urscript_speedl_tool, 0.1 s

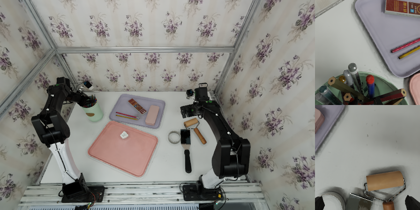R 196 692 545, -15 82 55, 96 -1 27, 84. L -434 717 648, 47 76 45, 74 -6 -67, 14. Camera 878, 1 76 65, 100 -1 0

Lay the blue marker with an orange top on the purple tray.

speedl(in_tool([0.000, 0.000, 0.000, 0.00, 0.00, 0.00]), a=5) # right
rq_move(14) # right
speedl(in_tool([0.000, 0.000, 0.000, 0.00, 0.00, 0.00]), a=5) # left
rq_move(218) # left
